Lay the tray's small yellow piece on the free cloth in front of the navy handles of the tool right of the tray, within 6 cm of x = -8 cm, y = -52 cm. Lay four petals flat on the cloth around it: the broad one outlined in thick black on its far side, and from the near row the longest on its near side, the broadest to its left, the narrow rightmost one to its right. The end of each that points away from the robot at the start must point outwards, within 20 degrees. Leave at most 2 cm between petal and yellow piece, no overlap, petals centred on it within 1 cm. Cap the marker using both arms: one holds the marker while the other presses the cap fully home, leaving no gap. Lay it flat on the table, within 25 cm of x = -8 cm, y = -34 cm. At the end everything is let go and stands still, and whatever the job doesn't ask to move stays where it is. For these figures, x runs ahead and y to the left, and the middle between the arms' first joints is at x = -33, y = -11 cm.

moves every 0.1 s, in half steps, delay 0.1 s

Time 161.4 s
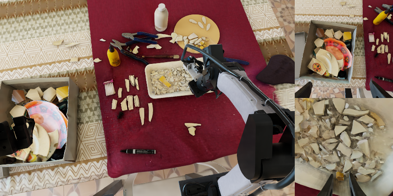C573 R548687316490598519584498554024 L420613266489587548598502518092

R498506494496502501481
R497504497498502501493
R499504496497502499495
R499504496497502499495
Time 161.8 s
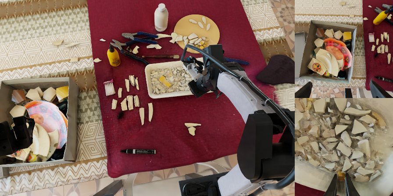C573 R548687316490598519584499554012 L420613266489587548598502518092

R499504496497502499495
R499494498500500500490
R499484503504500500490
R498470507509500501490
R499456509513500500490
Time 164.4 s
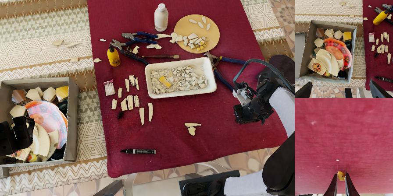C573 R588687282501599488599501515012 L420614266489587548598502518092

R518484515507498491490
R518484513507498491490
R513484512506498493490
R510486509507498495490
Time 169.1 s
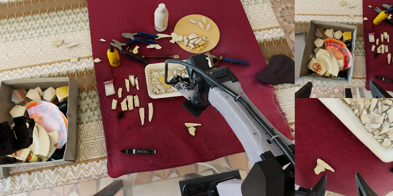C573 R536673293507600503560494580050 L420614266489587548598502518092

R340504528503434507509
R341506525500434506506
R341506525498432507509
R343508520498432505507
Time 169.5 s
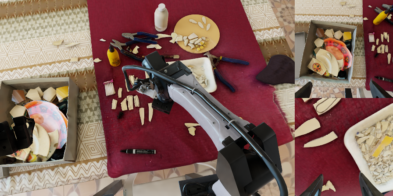C573 R512674298503600506532493594061 L420614266489587548598502518092

R352512517497434503509
R360516514497436503506
R397534511497450503500
R432548506497464503500
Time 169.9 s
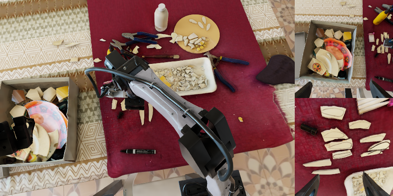C573 R487676302500600506499494600071 L420614266489587548598502518092

R468554499494478502500
R482550503497486503500
R489532498497492503500
R497524491496494501500
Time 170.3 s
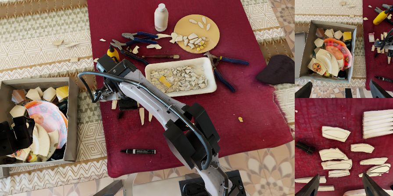C573 R481683304498600507489493599071 L420614266489587548598502518092

R500522487494496500500
R501520487493496498500
R501520487493496498500
R501518487494496500500
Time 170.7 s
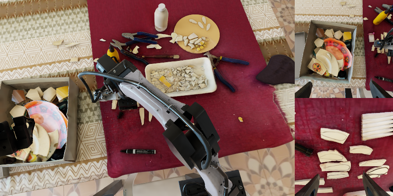C573 R481683304498600506488493599071 L420614266489587548598502518092

R502516489496496500500
R500512494
R499504496
hold
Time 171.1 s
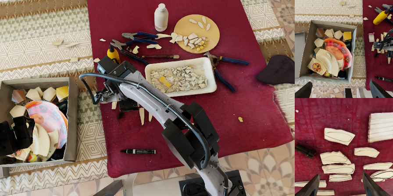C573 R481685302498600504486496599071 L420614266489587548598502518092

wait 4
R503500503
R505502507500504500500
R506510504497504499500
R508520504496504495500
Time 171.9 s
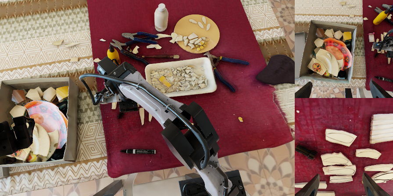C573 R481686302498600504486496599071 L420614266489587548598502518092

R509528501493502494500
R509528501493502494500
R508520504497502497500
R507522502496502495500
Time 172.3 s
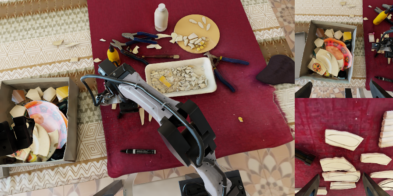C573 R482689301500600501486499599071 L420614266489587548598502518092

R507522502496502495500
R507522502496502495500
R508520504496504495481
R508520504496504495481
R508520505499504496490
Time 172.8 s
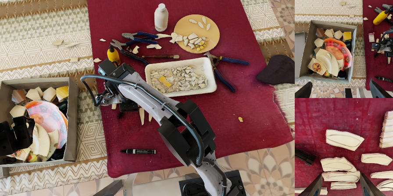C573 R482689301500600501486499599061 L420614266489587548598502518092

R507520502499502496492
R509520501496502495492
R509520501496502495492
R504500505502502499490
R499480509505502502490
R498462511508502505490
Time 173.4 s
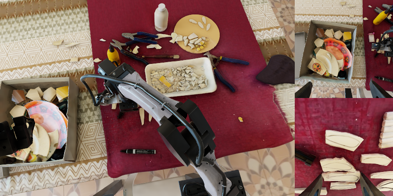C573 R481689301500600501486499599061 L420614266489587548598502518092

R495442515512502510490
R494416517518502515490
R490392519522502519490
R490370519525502523490
R490366519525502523490
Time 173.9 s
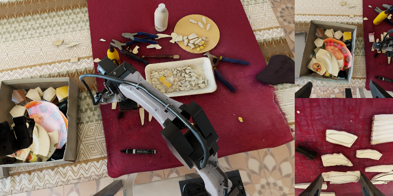C573 R481684302496600505486495599061 L420614266489587548598502518092

R508358510519512516490
R524352502512522510490
R556374496512550508490
R584402496514576510490
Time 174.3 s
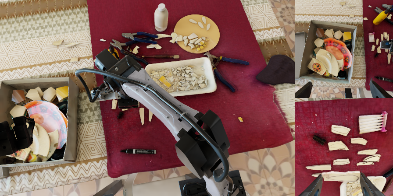C573 R482670301493599508490492599061 L420614266489587548598502518092

R630440483508606505490
R654472477505624502490
R664490471503636503490
R663492469506642504490
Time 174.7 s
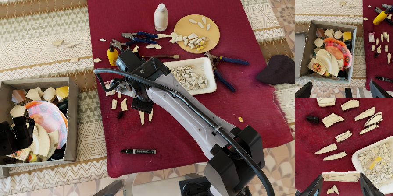C573 R501665296498600509537493593061 L420614266489587548598502518092

R663490469507644506490
R661490468508644505490
R661496468508644505490
R658500467508642505490
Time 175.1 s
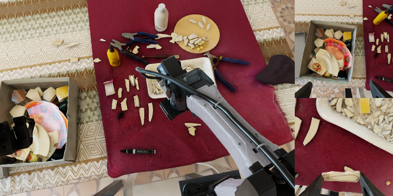C573 R528669289504600505588495546061 L420614266489587548598502518092

R658504465510640505490
R657506463511638507490
R654508460511636507490
R651510459511634507490
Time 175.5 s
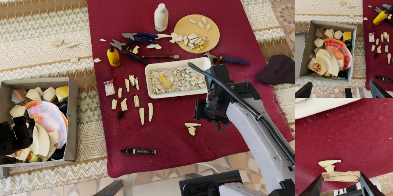C573 R555673282505600501597495475061 L420614266489587548598502518092

R647504458513632506490
R649496457515632505490
R632500464516618503490
R617508469515604501490
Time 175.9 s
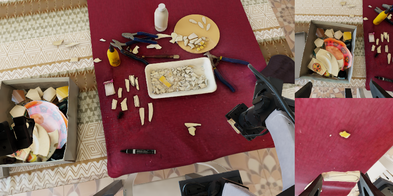C573 R581676275503600501556499417061 L420614266489587548598502518092

R575526478509572501490
R543542484504548500490
R515546488503528501490
R507540491502518499490
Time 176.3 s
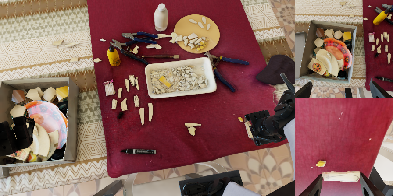C573 R594682272503600505523504403061 L420614266489587548598502518092

R506518493502512499490
R506504493501508497490
R507494497503508497490
R509492497503508497490
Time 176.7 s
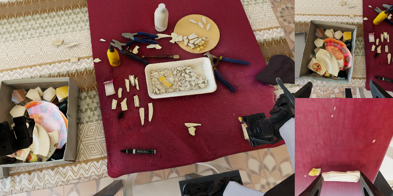C573 R593687271502600504520504402061 L420614266489587548598502518092

R510492498503508497490
R510492498503506497490
R506492500503504497490
R504492500
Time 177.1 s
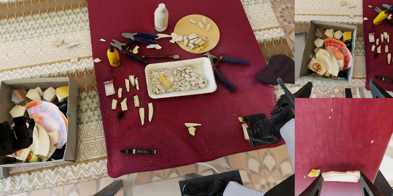C573 R594687271502600505518504402061 L420614266489587548598502518092

R504492500
R504492500
R503494501
hold
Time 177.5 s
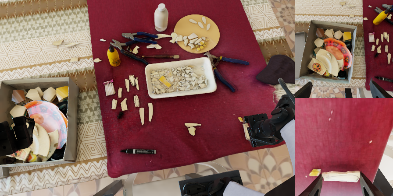C573 R594686271503600506517505402061 L420614266489587548598502518092

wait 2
R499508496496500501490
R498516494493500503490
R495524491489500506490
R493530488486500507490
R493530488486500507490
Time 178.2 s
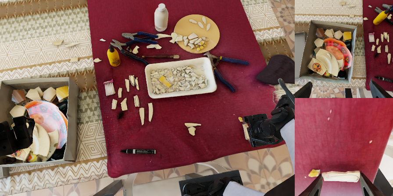C573 R594687271502600504517504402061 L420614266489587548598502518092

R494524489488498507490
R495518493491498503514
R498514494493498503507
R497514493493498503500
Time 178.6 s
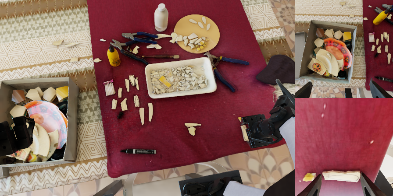C573 R593689270500600502517502401067 L420614266489587548598502518092

R497516493491498503500
R495516493493498503500
R495514493493498503500
R495514493493498503500
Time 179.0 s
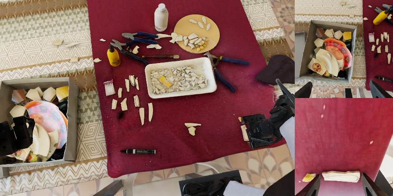C573 R593689270500600501517501401068 L420614266489587548598502518092

R499502498498500501500
R503490503503500497500
R505478509508500493500
R509468512513498489500
R509458514517500487500
R509458514515500488500
R499434509510496492500
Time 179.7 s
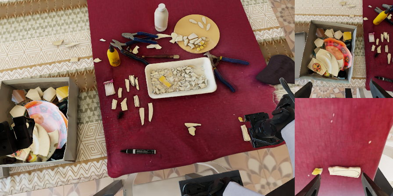C573 R595684272505600508517507402068 L420614266489587548598502518092

R489408506505494496500
R451416523505480496500
R417438546510464492500
R376472544505452496493
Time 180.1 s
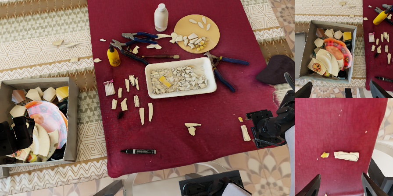C573 R589674273505599510524508403068 L420614266489587548598502518092

R360488537501450497493
R354498531497452499493
R352502525496454500500
R352504525495454498495
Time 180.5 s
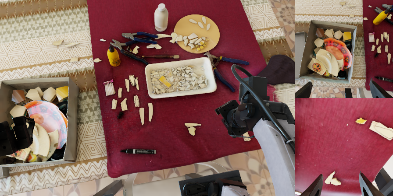C573 R561672280501599512558509419057 L420614266489587548598502518092

R353502529495454498500
R352496538499454498495
R351494543499452498500
R348496544499450498495
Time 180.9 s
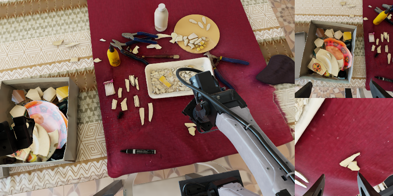C573 R538674283499600508577506437052 L420614266489587548598502518092

R346496545501448497500
R346498540499448498494
R346498538499446498500
R345500536499442498495
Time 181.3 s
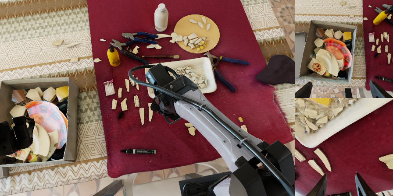C573 R509675291497600506593505464044 L420614266489587548598502518092

R342500535499438498500
R348504533499440498495
R354510531499442498500
R391528522500454500500
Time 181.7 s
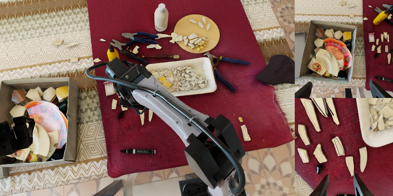C573 R486675296497600504599503489039 L420614266489587548598502518092

R425544515500464500500
R461548504497476499500
R474546503500484500500
R479528501501488502500
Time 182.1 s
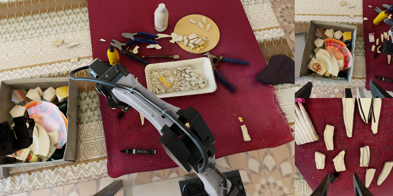C573 R476682298498600503600502504038 L420614266489587548598502518092

R487518494498490501500
R493516492497492499500
R493516492497494499500
R494516489497494499500
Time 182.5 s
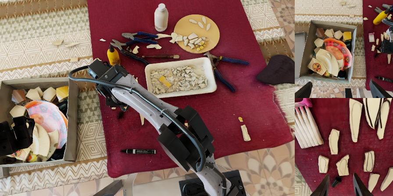C573 R475683300496600505600503506038 L420614266489587548598502518092

R494516489497494497500
R497516491497494497500
R498510494
hold
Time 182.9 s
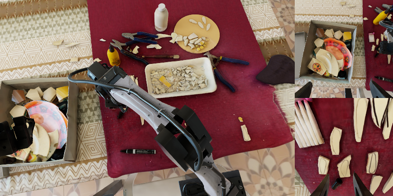C573 R474685299497600504600502508038 L420614266489587548598502518092

hold
hold
R503500501
R506500504498498501500
R507510502496498500500
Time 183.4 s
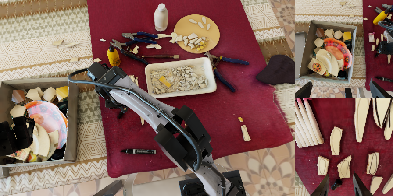C573 R474685298498600503600502509038 L420614266489587548598502518092

R508520499495498498500
R507530497493500494500
R509534497493500494500
R509530497493502494500
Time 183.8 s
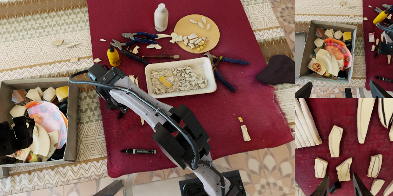C573 R474688298499600501599501511038 L420614266489587548598502518092

R508520499494502496500
R508520499
R506520500
R506520500497502497478
R506520500497502497478
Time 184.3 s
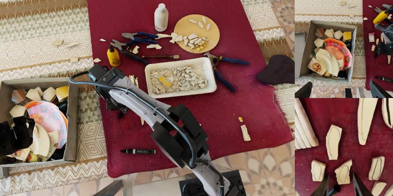C573 R475689298500600501599500511032 L420614266489587548598502518092

R506520500497502497489
R506520500495502498492
R506520500495502498492
R506520498497502497492
R503498503500502500490
R500478506504502505490
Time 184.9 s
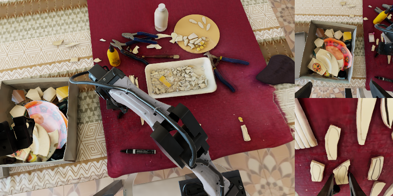C573 R475689298501600501599499511025 L420614266489587548598502518092

R496460508507502508490
R493440511511502511490
R490416514514502516490
R488390515518502521490
R487368518522502526490
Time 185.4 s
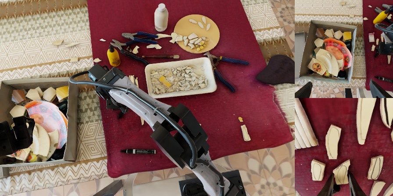C573 R475688298499600501599501511025 L420614266489587548598502518092

R489358517525502527490
R508352510518496521490
R527350503511490513490
R564380500507474508490
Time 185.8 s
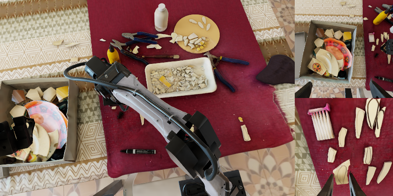C573 R476672297493600505599506513025 L420614266489587548598502518092

R585404505511462511490
R627444491507444506490
R649476481505432502490
R659492475504422499490
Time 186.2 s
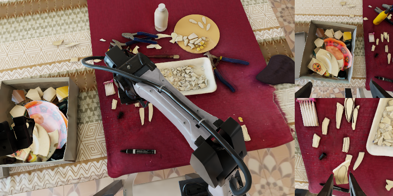C573 R491666297492600504596507529024 L420614266489587548598502518092

R659492473506416498490
R655488476508412499490
R656488478511410500490
R657490480513408500490
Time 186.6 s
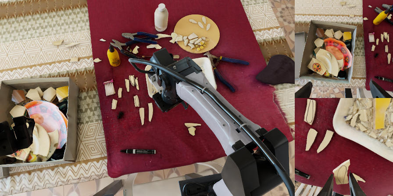C573 R520670292496600496580506559024 L420614266489587548598502518092

R659492479514406497490
R661496479515406494490
R663500480516404492490
R665502479517404489490
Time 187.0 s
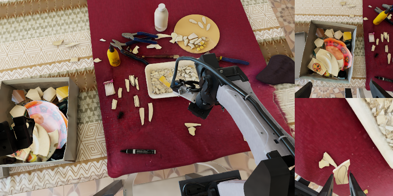C573 R547673288496600495552506585024 L420614266489587548598502518092

R667506478517402487490
R650506478516408486490
R633508478514414486490
R588520484511432489490
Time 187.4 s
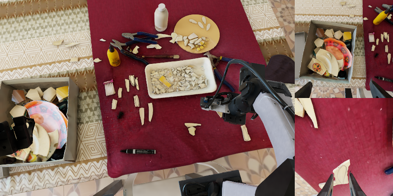C573 R574678285499600500517500599024 L420614266489587548598502518092

R554530491509450490490
R522534492504468494490
R512536491500482496490
R508520493501492497490
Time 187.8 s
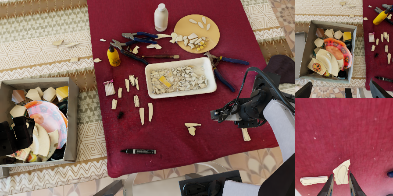C573 R582684284502600505493495600024 L420614266489587548598502518092

R506504493
R507492497
R508490499
R508490499
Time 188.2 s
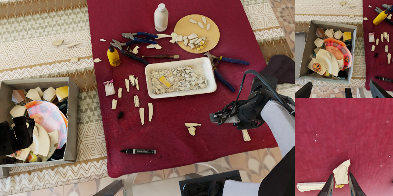C573 R582687283501600504490497599024 L420614266489587548598502518092

R506490500
R504490500
R505490502
R505490502
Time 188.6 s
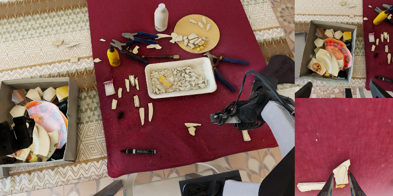C573 R583687283501600504490496599024 L420614266489587548598502518092

R503492503
R501496502
R500498500
hold
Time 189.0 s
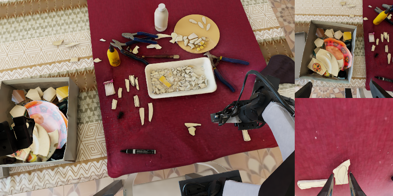C573 R583686283502600506490495599024 L420614266489587548598502518092

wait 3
R499508498496502501490
R500516494493506503490
R499522492489506504490
R498530488487506505490
R498530488487506505490
R498526490489504504490
R499520492491504503514
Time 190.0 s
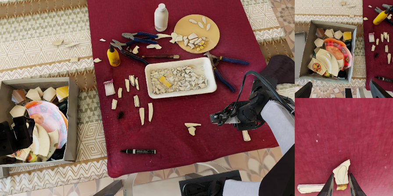C573 R583689282501600502491498600024 L420614266489587548598502518092

R500516494493504503512
R499512496494504502508
R500512496494504502500
R500512496494504502500
